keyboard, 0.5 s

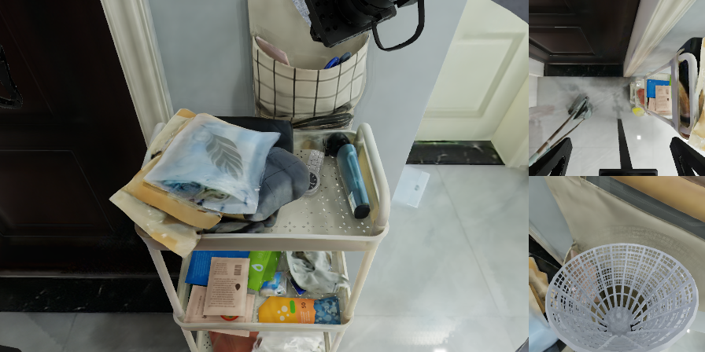R 82 240 510, -27 69 67, 86 -14 49, 20. L -336 249 355, 2 89 46, 100 -2 0, 95. Camera 470, 0 73 69, 100 0 0

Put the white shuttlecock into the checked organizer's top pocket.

R> d1 f22 w10 i2 q1 j1 x1
